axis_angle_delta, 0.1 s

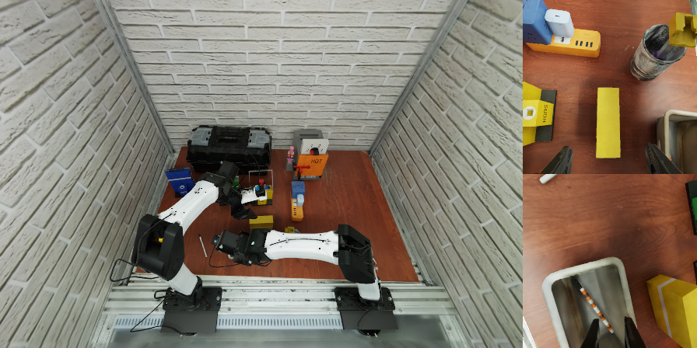R 161 135 97, 41 22 -88, 90 -24 36, 19. L 282 93 158, 1 -65 -76, -100 -6 4, 59. Camera -117 68 885, 62 0 -78, 0 -100 1

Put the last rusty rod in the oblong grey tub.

right position: -0.1 -0.4 1.2; rotation: -0.17 0.78 -0.60 0.4; gripper: 2.0
left position: 0.0 0.0 0.0; rotation: 0.29 0.96 -0.06 0.1; gripper: 6.0
